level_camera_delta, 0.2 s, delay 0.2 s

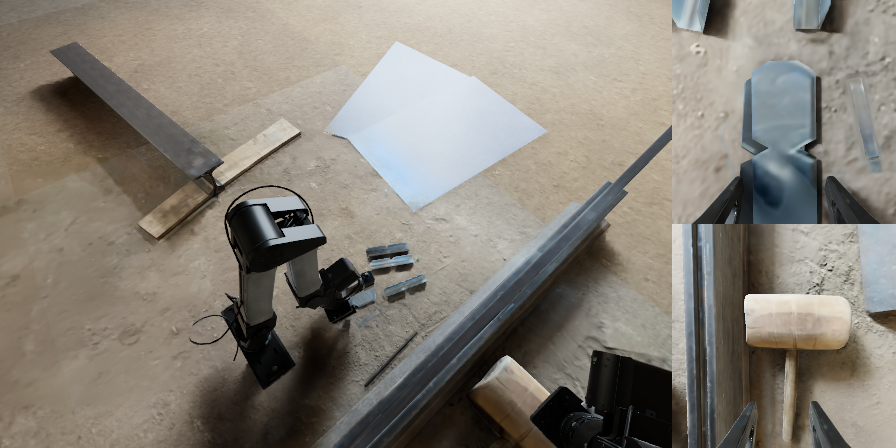R 335 578 43, 31 92 24, 64 -1 -77, 39. L 24 889 353, 36 90 23, 41 7 -91, 60. Camera 902, 0 82 57, 100 0 0

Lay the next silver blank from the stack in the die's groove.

R500500500500500500501 L498506499500500500499
